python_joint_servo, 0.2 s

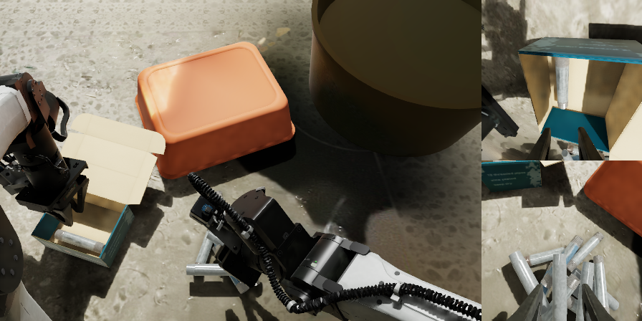R joints 49 71 37 -15 2 -12, 217 15 104, 44 47 -76, 83 -53 16, 39. L joints 13 107 80 -80 0 -60, 266 290 95, -28 -6 -96, 92 -30 -25, 27. Camera 0 4 720, 51 -2 -86, -1 -100 1
right.servo_j([0.859, 1.247, 0.642, -0.267, 0.033, -0.205])
right.gripper.move(0.039)
left.servo_j([0.220, 1.860, 1.401, -1.399, 0.002, -1.051])
left.gripper.move(0.027)

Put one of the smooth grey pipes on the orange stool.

right.servo_j([0.872, 1.269, 0.622, -0.201, 0.045, -0.211])
left.servo_j([0.200, 1.828, 1.461, -1.487, 0.007, -1.081])
left.gripper.move(0.026)
